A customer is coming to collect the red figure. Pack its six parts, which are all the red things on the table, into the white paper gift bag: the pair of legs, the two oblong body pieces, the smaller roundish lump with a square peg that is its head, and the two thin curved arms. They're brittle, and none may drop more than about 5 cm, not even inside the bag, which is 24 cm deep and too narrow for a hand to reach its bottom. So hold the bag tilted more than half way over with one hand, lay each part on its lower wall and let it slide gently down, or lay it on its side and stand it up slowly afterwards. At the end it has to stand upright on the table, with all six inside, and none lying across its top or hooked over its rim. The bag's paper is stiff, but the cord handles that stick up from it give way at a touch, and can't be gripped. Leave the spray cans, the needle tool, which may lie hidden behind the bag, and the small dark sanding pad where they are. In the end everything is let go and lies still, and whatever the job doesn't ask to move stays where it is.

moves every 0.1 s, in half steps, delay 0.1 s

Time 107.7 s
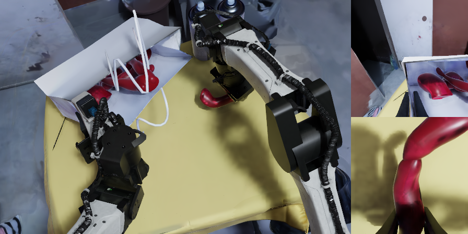C564 R514703363517598508558496419033 L428662335433511574575515565006

R498496502
R500508502
R500510500
R500510500
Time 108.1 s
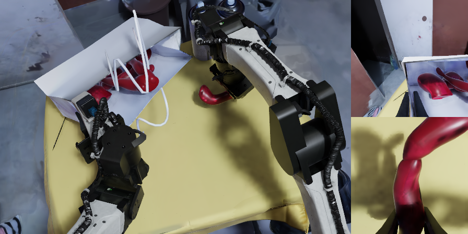C564 R514701363516598510558499419033 L428662335433511574575515565006

R500510500
R500510500
R500510500
R500510500
R500510502
R500508502
R500506502
R500506500
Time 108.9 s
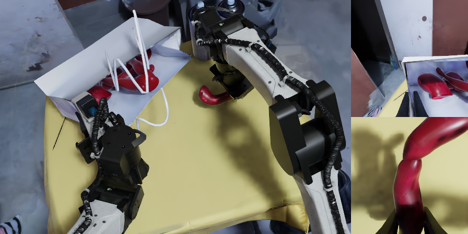C564 R514701363516598510558499419033 L428662335433511574575515565006

R500504500
R500504500
hold
R502504500498490500500
R504506501498482500500
R508508502498468500500
